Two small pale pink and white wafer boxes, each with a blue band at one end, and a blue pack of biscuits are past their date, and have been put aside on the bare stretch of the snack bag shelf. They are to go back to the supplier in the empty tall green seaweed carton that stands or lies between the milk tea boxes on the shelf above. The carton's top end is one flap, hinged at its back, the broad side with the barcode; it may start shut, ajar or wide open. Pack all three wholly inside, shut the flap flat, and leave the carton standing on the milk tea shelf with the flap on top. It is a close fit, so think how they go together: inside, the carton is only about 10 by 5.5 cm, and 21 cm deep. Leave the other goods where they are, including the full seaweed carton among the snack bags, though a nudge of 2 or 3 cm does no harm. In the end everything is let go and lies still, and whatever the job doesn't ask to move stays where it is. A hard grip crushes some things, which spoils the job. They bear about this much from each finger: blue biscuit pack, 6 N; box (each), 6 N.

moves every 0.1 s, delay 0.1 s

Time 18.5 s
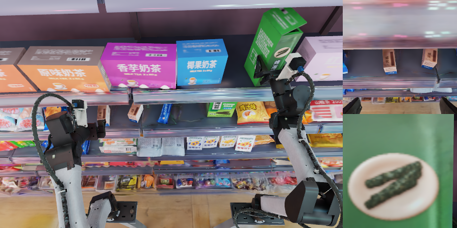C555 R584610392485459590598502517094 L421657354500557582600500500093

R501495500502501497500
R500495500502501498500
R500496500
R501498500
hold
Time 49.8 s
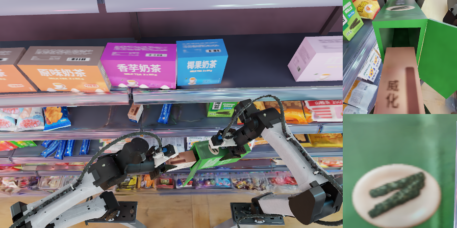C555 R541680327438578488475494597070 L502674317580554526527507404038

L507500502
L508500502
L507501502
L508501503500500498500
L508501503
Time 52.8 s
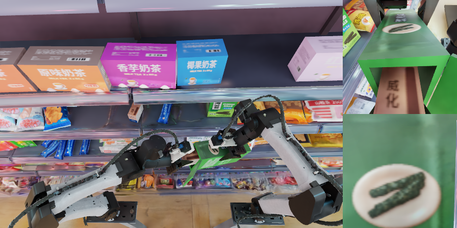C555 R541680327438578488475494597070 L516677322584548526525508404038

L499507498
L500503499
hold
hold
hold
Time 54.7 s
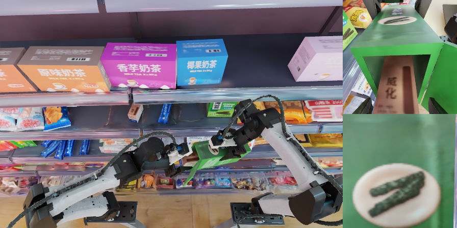C555 R541680327438578489475494597070 L510676321585546526526507404067

L453505512500491500500
L451513520500487500500
L451521533500482500500
L451521540501479499500
L453519545503477497500
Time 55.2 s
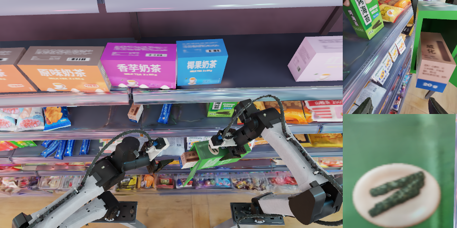C555 R541680327438578489475494597070 L489682333576545548551505414067

L454514548505477495500
L455509549507477493500
L455505551508476493500
L456503552509476493500
L456504553509475493500
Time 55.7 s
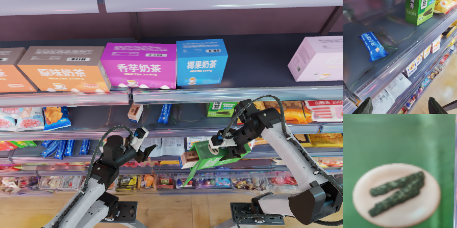C555 R541680327438578489475494597070 L471690351559540570575505434067

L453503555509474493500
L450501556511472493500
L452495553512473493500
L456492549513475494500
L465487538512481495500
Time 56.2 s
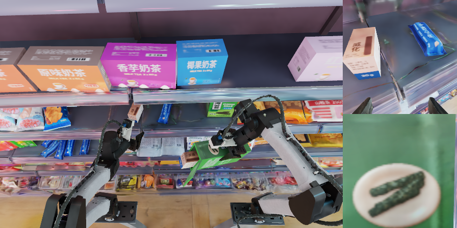C555 R541680327438578489475494597070 L454700370535537586593500462067

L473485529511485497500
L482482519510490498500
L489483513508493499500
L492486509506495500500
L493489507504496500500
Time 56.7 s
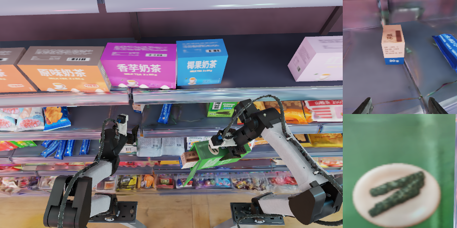C555 R541680327438578489475494597070 L449698376526530592596500472067

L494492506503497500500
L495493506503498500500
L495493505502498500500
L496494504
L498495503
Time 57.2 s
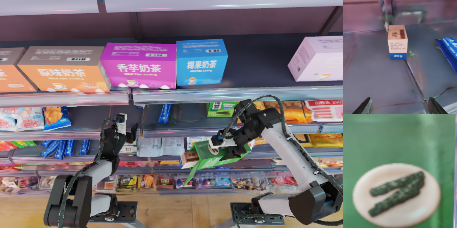C555 R541680327438578489475494597070 L447696377525528593597500474067

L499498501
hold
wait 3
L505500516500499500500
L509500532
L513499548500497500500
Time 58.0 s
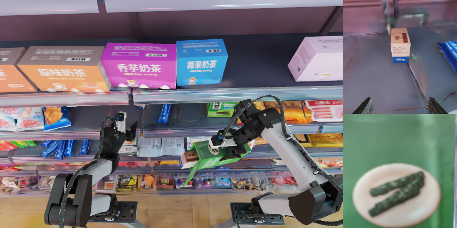C555 R541680327438578489475494597070 L448696384523529593597500476067

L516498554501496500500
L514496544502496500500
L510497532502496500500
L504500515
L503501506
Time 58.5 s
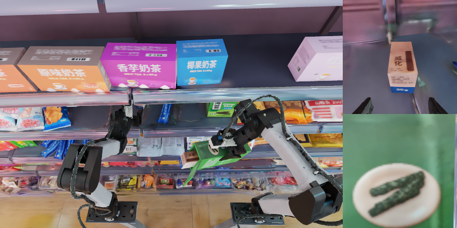C555 R541680327438578489475494597070 L452695399519528594598501480067

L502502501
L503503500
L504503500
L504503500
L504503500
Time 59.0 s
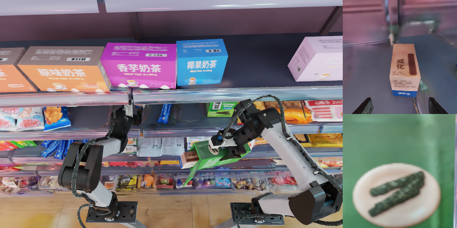C555 R541680327438578489475494597070 L452695399518527594598501481067

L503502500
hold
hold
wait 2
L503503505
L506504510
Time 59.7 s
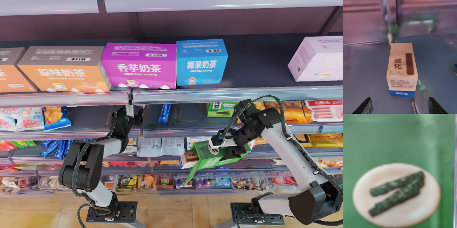C555 R541680327438578489475494597070 L453696399519527594598501480067

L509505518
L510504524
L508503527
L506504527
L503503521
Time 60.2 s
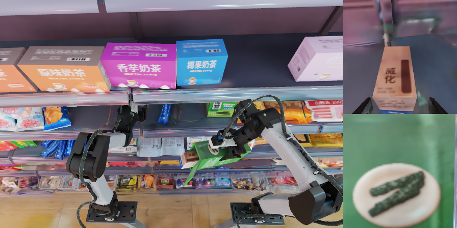C555 R541680327438578489475494597070 L457699409519528594598501480067

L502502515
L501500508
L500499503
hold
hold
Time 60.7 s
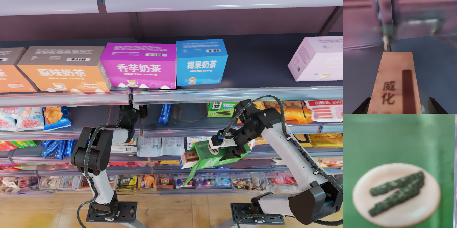C555 R541680327438578489475494597070 L457700412519528594598501480067

hold
L498499501500501500500
L497499502
L497499501
hold
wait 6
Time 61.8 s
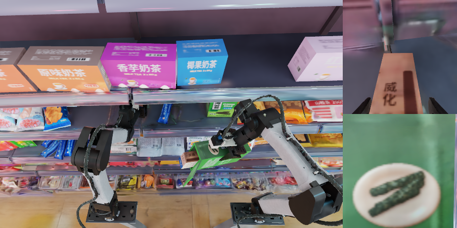C555 R541680327438578489475494597070 L457699412519528594598501480067

hold
L500500500500500500467
L500500500500500500467
L500500500500500500483
hold
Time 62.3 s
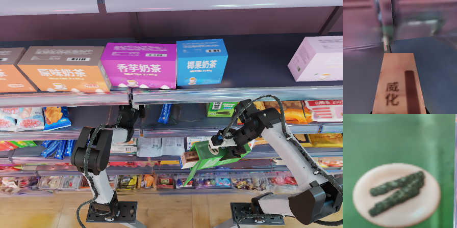C555 R541680327438578489475494597070 L457699412520528594598501480036

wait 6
L499497495
L498494490
L496491483
L495487477
L495486478
L497486483
L498493488
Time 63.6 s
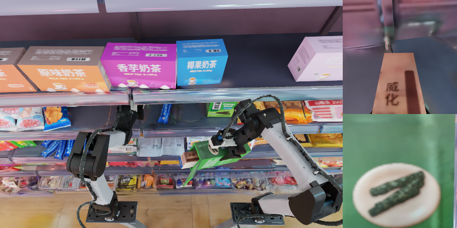C555 R541680327438578489475494597070 L456696407519527594598501480036

L499498491
L499500493
L499499493
L499498494
L499498494
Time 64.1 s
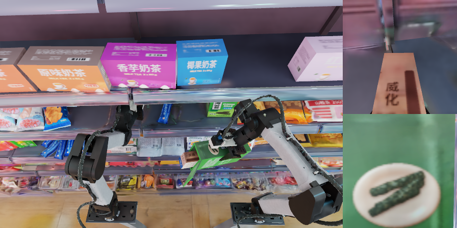C555 R541680327438578489475494597070 L455696406519528594598501480036

L499497495
L499497497
L500499498
L500500499
hold
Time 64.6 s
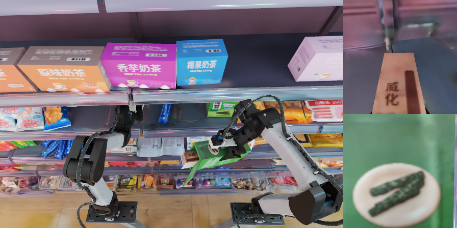C555 R541680327438578489475494597070 L455695405520528594598500480036

hold
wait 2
L497499485
L494498470
L494494452500503501500
L497488444501505501500
